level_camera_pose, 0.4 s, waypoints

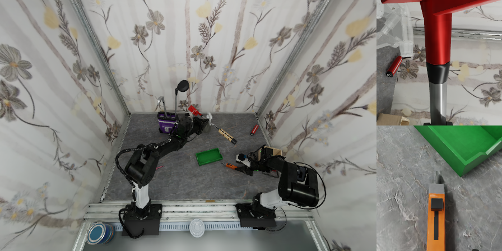R 326 849 360, -69 67 29, 34 -5 94, 45. L 120 640 554, 78 12 61, 9 -99 8, 10. Camera 897, 1 78 63, 100 -1 0
R582712340431567529534495594045 L530660389578512561509401508010

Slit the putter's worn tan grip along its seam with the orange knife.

R573719343429564529538500593044 L530661388578513561509401509000
